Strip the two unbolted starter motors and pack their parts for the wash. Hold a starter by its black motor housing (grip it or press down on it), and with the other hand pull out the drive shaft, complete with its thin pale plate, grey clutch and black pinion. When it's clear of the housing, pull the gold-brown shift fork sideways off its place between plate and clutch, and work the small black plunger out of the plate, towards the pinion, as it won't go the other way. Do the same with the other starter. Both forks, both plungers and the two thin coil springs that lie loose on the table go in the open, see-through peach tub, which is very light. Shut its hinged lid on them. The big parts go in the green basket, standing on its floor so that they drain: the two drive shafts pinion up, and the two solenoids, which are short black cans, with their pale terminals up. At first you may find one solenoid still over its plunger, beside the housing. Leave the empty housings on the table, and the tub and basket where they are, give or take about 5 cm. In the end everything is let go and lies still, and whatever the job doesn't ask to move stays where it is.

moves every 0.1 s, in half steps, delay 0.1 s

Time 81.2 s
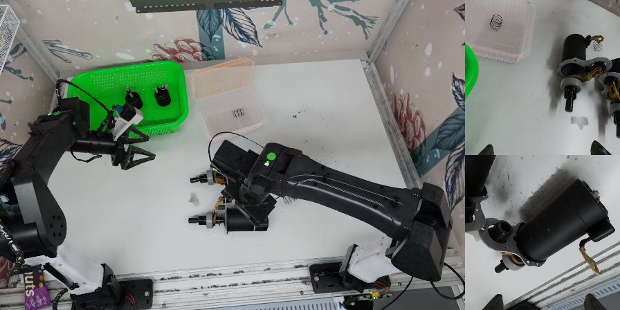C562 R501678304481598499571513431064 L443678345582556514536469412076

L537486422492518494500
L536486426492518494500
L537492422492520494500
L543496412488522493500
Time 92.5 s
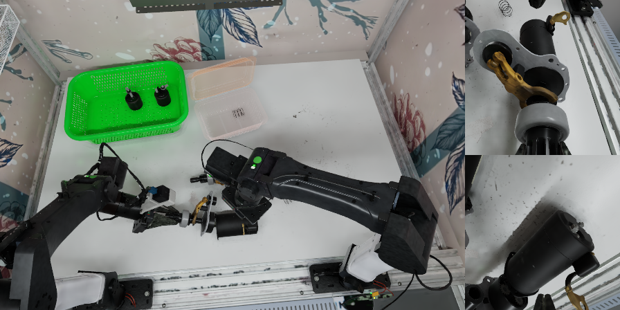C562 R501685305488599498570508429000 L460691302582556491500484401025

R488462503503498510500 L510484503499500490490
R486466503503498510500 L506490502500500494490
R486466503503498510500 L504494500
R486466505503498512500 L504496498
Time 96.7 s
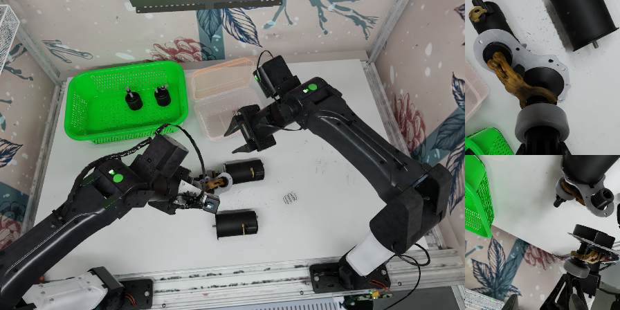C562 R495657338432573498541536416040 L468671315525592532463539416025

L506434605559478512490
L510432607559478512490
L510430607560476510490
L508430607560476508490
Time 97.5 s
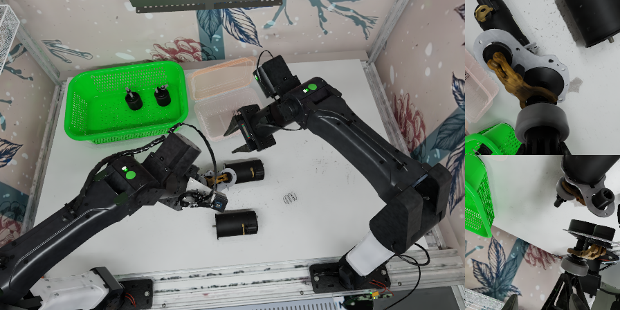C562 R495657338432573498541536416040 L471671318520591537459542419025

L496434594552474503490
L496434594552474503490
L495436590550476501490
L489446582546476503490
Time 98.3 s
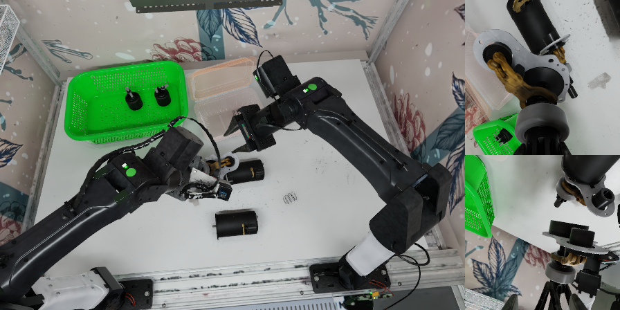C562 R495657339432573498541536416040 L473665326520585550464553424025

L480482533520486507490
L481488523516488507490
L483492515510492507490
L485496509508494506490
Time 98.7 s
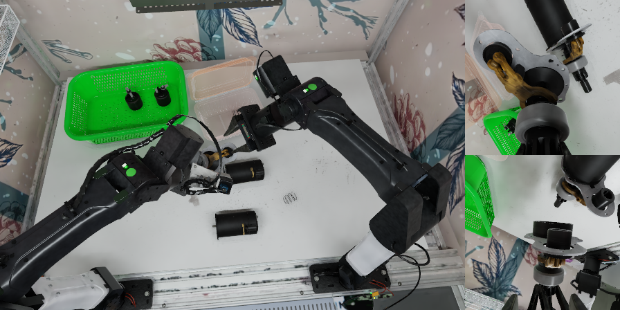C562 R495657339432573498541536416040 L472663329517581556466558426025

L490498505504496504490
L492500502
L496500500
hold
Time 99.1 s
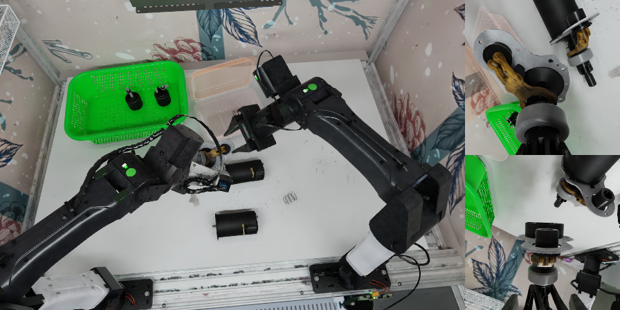C562 R495657339432573498541536416040 L471663330515580558466559427025

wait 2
R488508501498504500500
R474514502498508498500
R462526502498510496500
R456532501500508496500
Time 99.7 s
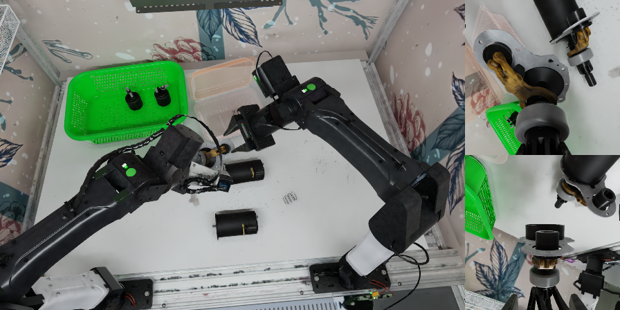C562 R493658339433574499538534414040 L471663330515580558466559427025

R458534500500508498500
R468534500500506498500
R476532501
R480528499
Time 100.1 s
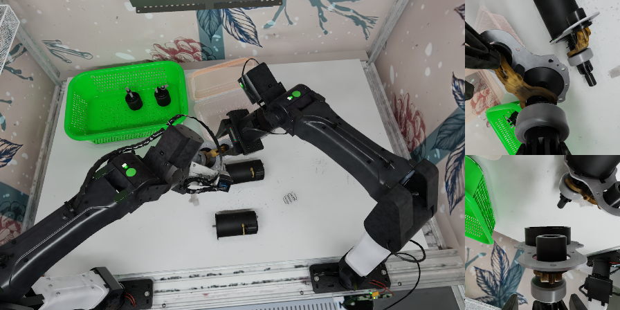C562 R488661339433574501537533413040 L471663330515580558466559427025

R482528497
R484526495
R484528495
R486528493
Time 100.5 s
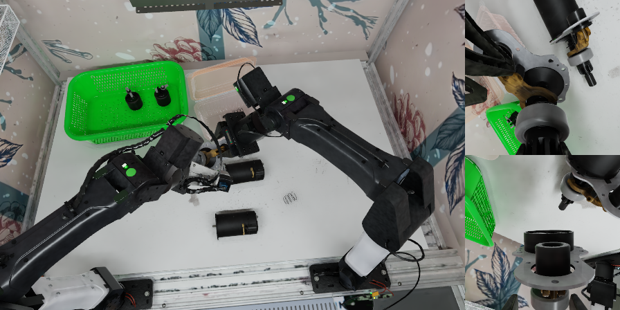C562 R486663338433574501536534413040 L471663330515580558466559427025

R488526493
R490522495
R492516498
R494514496
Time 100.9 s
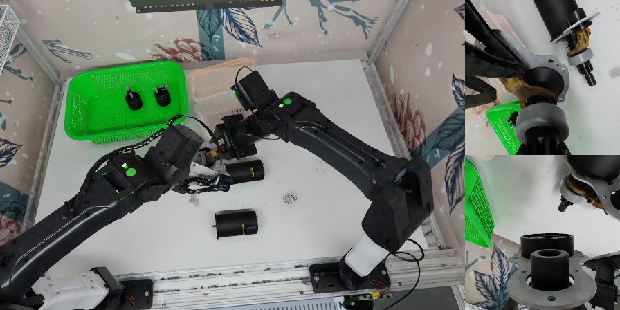C562 R485665338433574501536534413040 L471663330515580558466559427025

R494516496
R496516494
R496512496
R498506498
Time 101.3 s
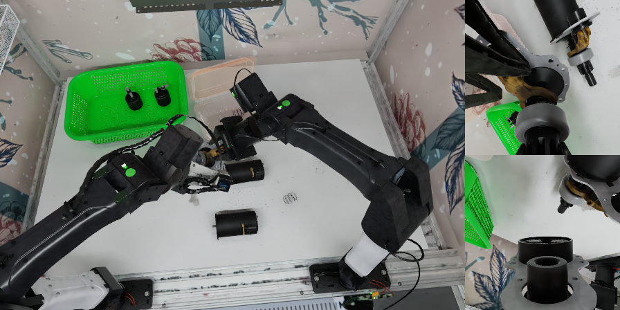C562 R484667338434575501536533413040 L471662330515580558466559427025

hold
hold
hold
hold
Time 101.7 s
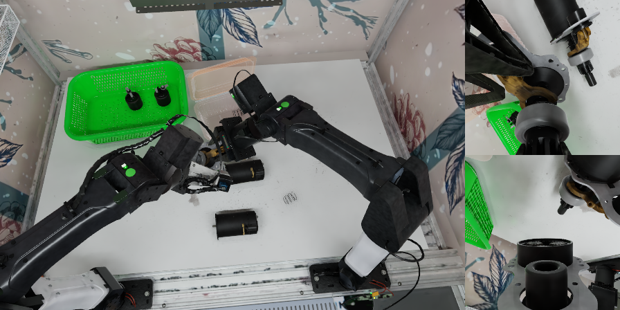C562 R484667338434575502536534413040 L471662330515580558466559427025

hold
R500500498500502500460
R500498498500502500460
R500498500500502500482
R502494502502500500484
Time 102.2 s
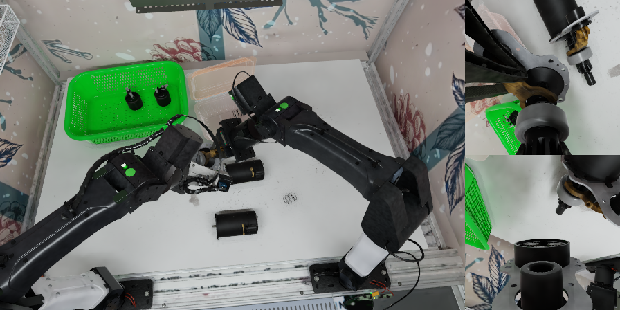C562 R484668337434575501536533413017 L471663330514580558466559426025

R502494502502500500484
R502494502502500500484
R500494502
R500494502
R500494502
R500494502
R500494502
R500494502
R500494502
R500494502
R500494502
R500494502
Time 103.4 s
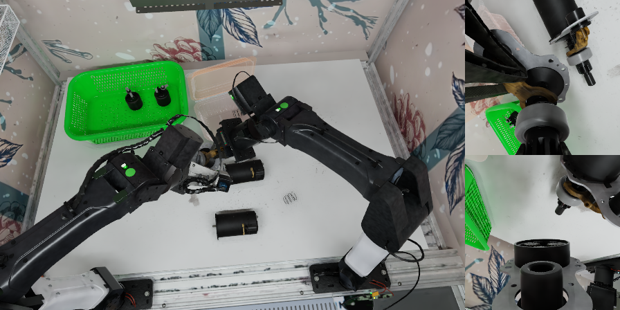C562 R484667337434575501536533413017 L471663330515580558466559427025

R500496502
R498496502
R498496502
R498496502
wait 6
R506494500
R514490501
R528484502
R538478498
R556470501
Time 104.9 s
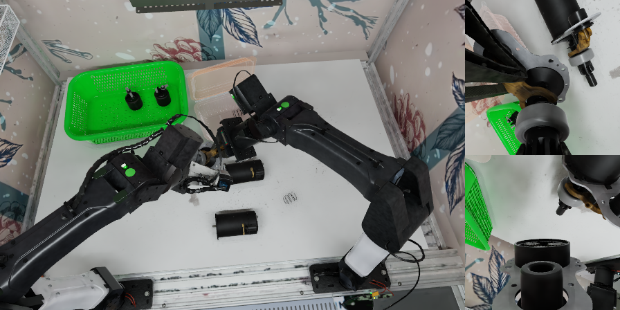C562 R486666338434575502536534413017 L472662330516579559467560427025

R568468504 L492506496
R556474529502498492490 L484510493496498508490
R535486548505498484490 L486508495498498508490
R505516556507494478490 L494500502
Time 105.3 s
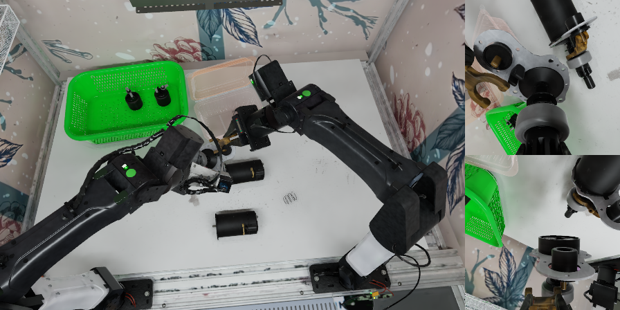C562 R494657346433573510533541415017 L471664329515582556465557426025

R490554560504494472490 L500492508
R492580562502498466490 L503490510506498498490
R500568538498498472490 L504492508
R504564538504500474490 L506492508
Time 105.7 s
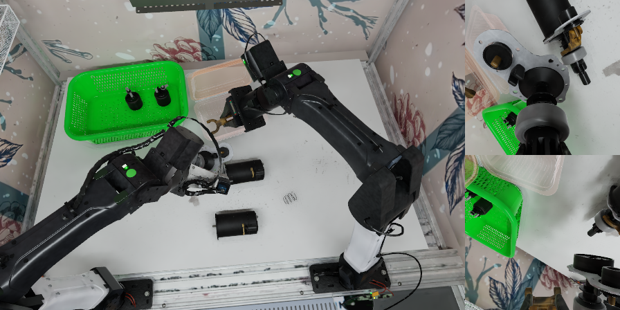C562 R490660358440579515537544419017 L470664329513581557465557426025

R504564542510500475490 L506492506
R500572560514500473490 L506494506
R499568546509498477490 L504494504
R499570552511500477490 L504496502
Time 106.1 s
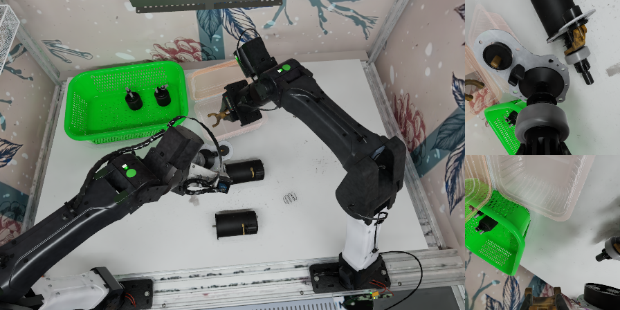C562 R490666366447582522541547422017 L471663330514580558466559427025

R501568558516500475490
R500572572520500473490
R501564552513500479490
R503570552513500477490
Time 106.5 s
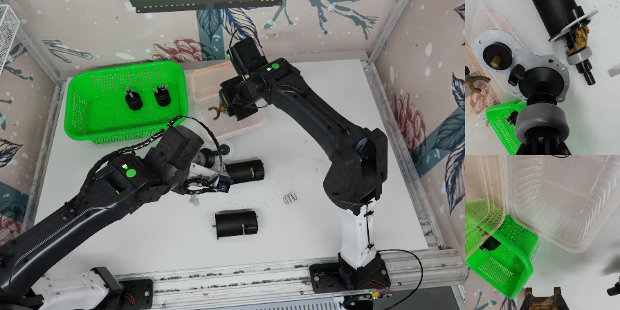C562 R490671376455584531544551426017 L471663330514580558466559427025

R503572558516502473490
R500574564518502473490
R496586560516502473490
R495590548514500473490
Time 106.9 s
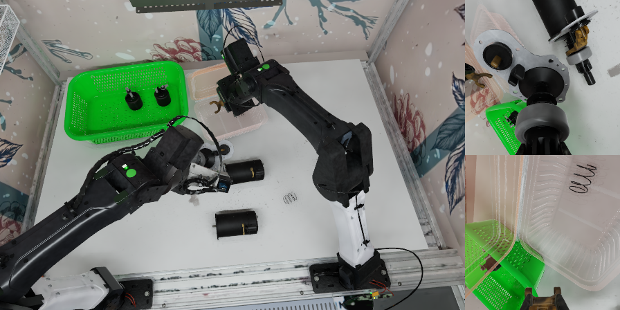C562 R490677384462584539547554430017 L471663330514580558466559427025

R494576538511500477490
R494572526507500482490
R497566518503500488490
R497564512501500490490
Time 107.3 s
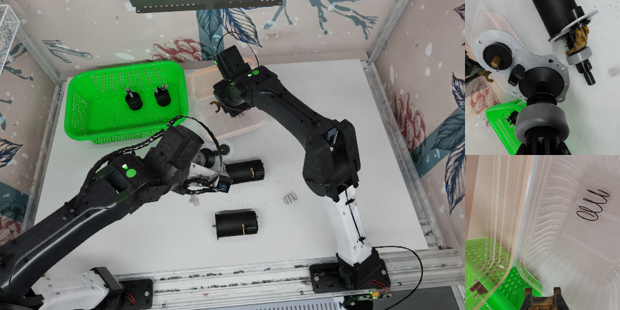C562 R489684390469584545551554433017 L471663330514580558466559427025

R498568506497500490490
R500574498495500490490
R502576492493498490490
R505574490493498490490
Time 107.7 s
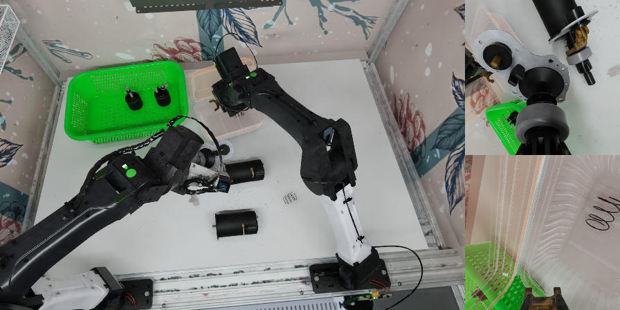C562 R488686392469582548551557435017 L471663330514580558466559427025

R507576488491498489490
R507576486491498489490
R507574486491500489490
R507570486491500489490
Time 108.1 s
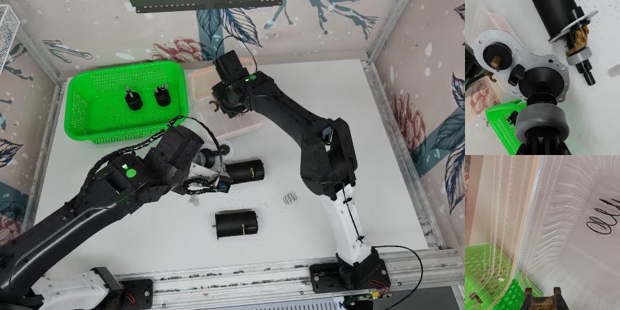C562 R488689393469582548551557435017 L471663330514580558466559427025

R507564486491500489490
R507562486491500489490
R507564484489498489490
R509564483489498489490
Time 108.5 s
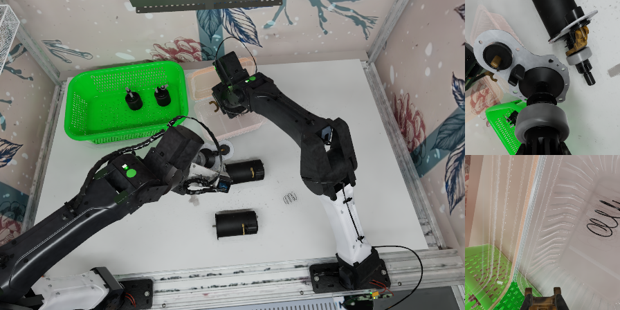C562 R488689393469582548551557436017 L471663330514580558466559427025

R507556482488498491490
R505538486492500494490
R500510494
R500496498
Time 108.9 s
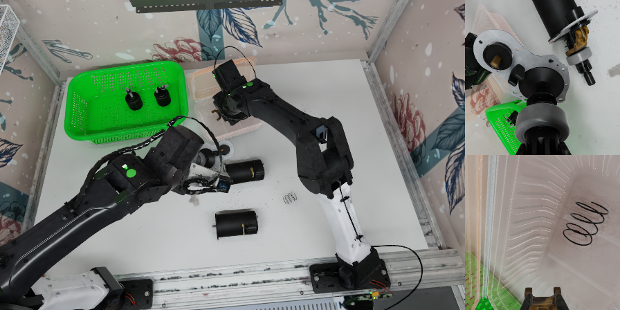C562 R489697391473586544554552433017 L471663330514580558466559427025

R500494500
R502494500
R502494500
R502494500
R502494500
R502494500
R500494500
R502494500
R502494500
R502494500
R502494500
R502494500
R500494500
R500494500
R500494502
R500494502
R500492502502500502526
R500492502502500502526
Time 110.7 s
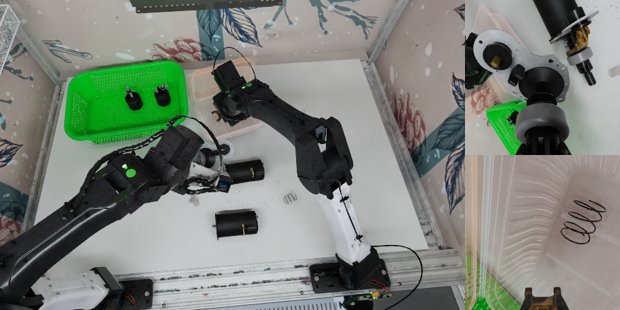C562 R489698390473586544554551433020 L471663330514580558466559427025

R504480496502500502522
R507466490
R507436476500500504500
R508414464498500504500
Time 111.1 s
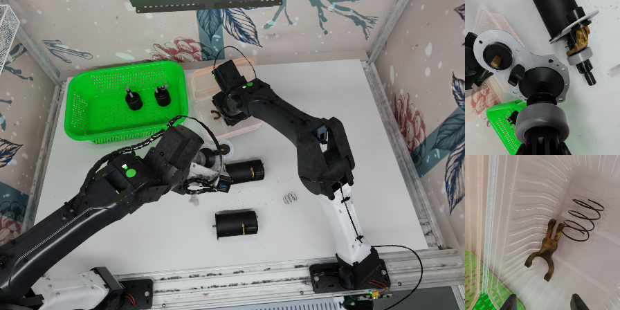C562 R489694390473585544553552433042 L471663330514580558466559427025

R505396446491498510500
R498388432485496513500
R491386413477496521500
R486390399470494526500
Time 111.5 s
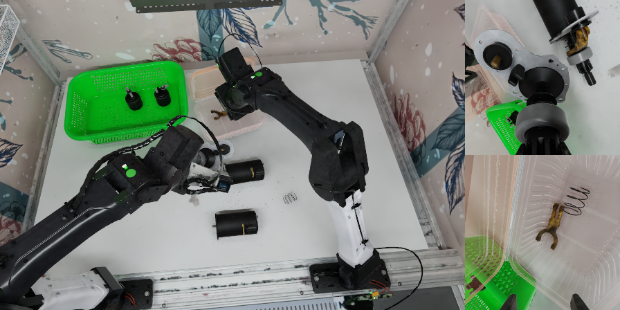C562 R491677383469585542550552431042 L471663330514580558466559427025

R489404379464494530500
R492416369460492532500
R494422363458492534500
R494432361454492533500
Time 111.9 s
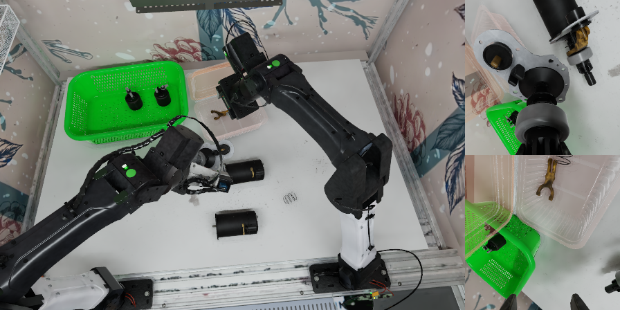C562 R491659367455584530543551425042 L471663330514580558466559427025

R490446371454492533500
R485458383454492531500
R484498399458492528500
R483526417465492524500
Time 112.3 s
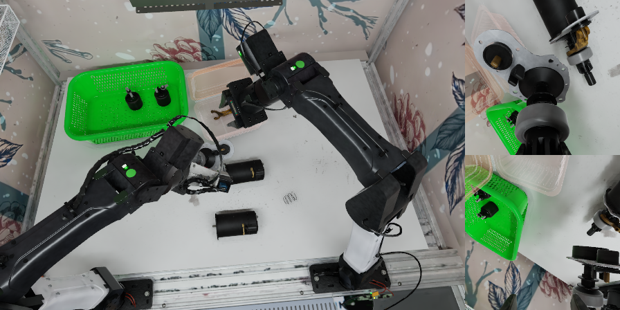C562 R492650351442580516537543418042 L471663330514580558466559427025

R484538437473494520500
R480530461485494519500
R479518477493496518500
R483510483497496516500
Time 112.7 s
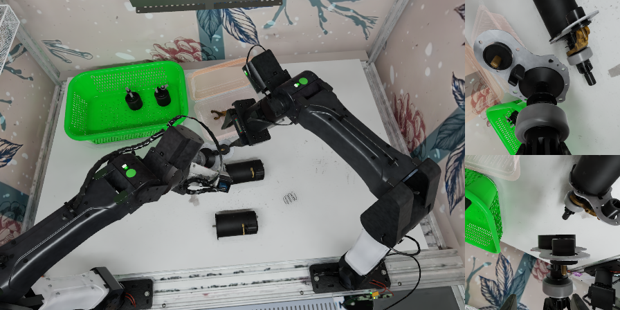C562 R493658342439579505536534413042 L471663330514580558466559427025

R485508485497496514500
R485508487497494512500
R487508487497494512500
R489510487497496510500
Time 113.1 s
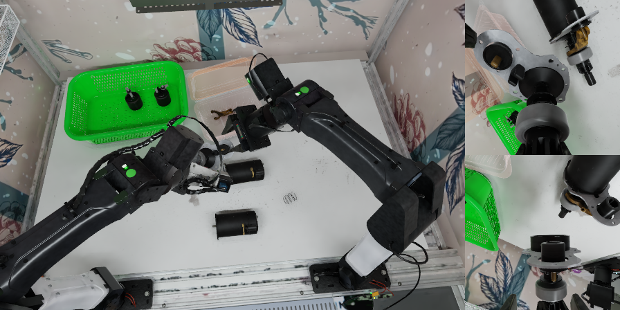C562 R493660341436577505535534413042 L471663330514580558466559427025

R491510485497496510500
R489506489497496510500
R488502491497496510500
R488500495500496508500
